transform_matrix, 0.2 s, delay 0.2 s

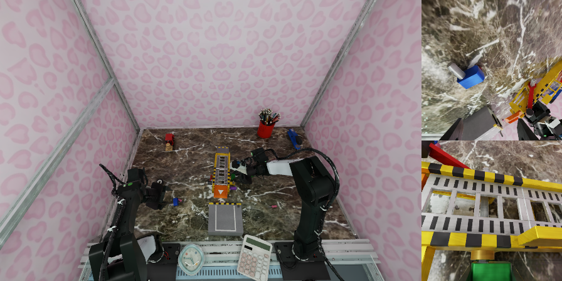R 344 -58 28, 8 78 -63, 99 -11 -1, 38. L 213 265 99, 32 -48 -81, 84 -25 48, 54. Camera -122 59 876, 65 1 -76, -1 -100 -2
right matrix: 0.073 0.994 0.078 0.344 0.622 -0.106 0.776 -0.058 0.779 -0.008 -0.626 0.028; gripper: 0.038
left matrix: 0.439 0.839 0.321 0.213 0.838 -0.254 -0.483 0.265 -0.324 0.481 -0.814 0.099; gripper: 0.054

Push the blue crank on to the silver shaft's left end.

right matrix: 0.073 0.994 0.078 0.344 0.622 -0.106 0.776 -0.058 0.779 -0.008 -0.627 0.029; gripper: 0.025
left matrix: 0.138 0.955 0.262 0.210 0.892 -0.005 -0.452 0.261 -0.430 0.296 -0.853 0.071; gripper: 0.055
